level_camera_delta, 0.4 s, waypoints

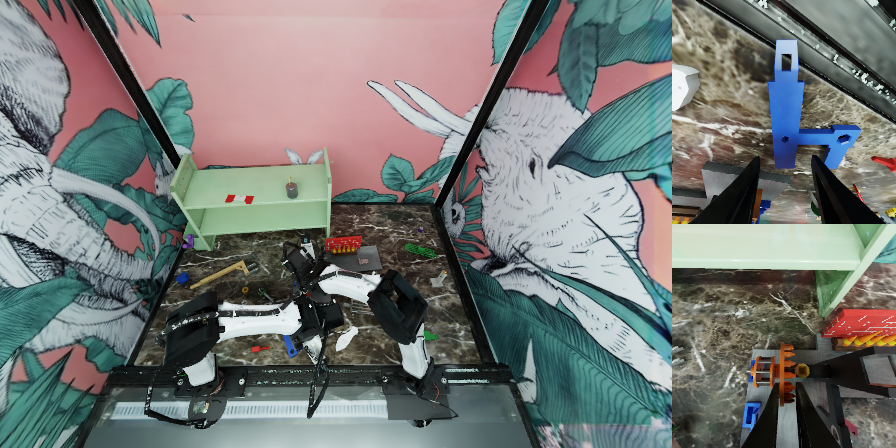R -83 795 468, -9 68 73, 99 0 12, 14. L -76 856 230, -8 99 13, -87 -1 -49, 51. Camera 891, 2 77 63, 100 -2 0

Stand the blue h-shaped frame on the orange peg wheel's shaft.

R500500500500500500486 L499518502500500499499
